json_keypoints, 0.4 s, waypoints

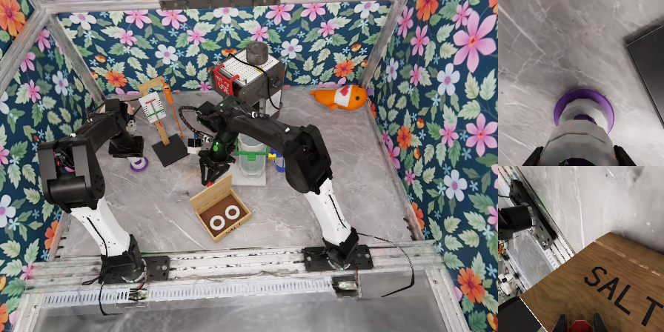R 212 75 157, -50 44 -74, 49 -56 -67, 16. L 384 355 68, 22 11 -97, 2 -99 -10, 49. Camera -188 -35 875, 53 -2 -85, -5 -100 -1
{"right": {"points": [272.6, 21.8, 246.3, 203.6, 85.1, 169.1, 221.2, 64.9, 145.2]}, "left": {"points": [357.7, 342.4, 184.2, 384.5, 320.8, 64.2, 383.4, 389.3, 71.4]}}

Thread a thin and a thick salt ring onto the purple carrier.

{"right": {"points": [271.3, 21.4, 246.8, 206.3, 80.6, 164.4, 217.0, 68.3, 150.0]}, "left": {"points": [357.3, 343.2, 166.3, 384.2, 327.2, 47.1, 383.8, 383.2, 52.8]}}
